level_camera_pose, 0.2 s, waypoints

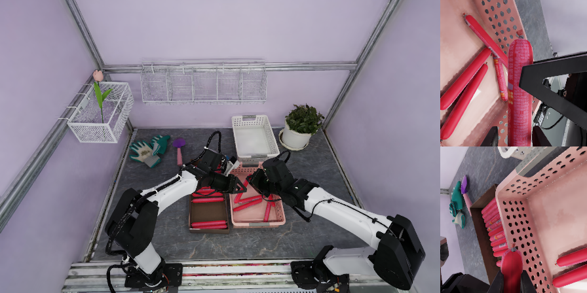R 118 714 418, -49 66 57, 64 71 -28, 16. L 84 726 379, 83 55 -3, 50 -78 -37, 32. Camera 870, 0 77 64, 100 0 0
R529679354451566557564571472016 L521682345583555497550422463032

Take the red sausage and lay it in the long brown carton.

R530679354451567556564571472009 L522681345584554498550422463009
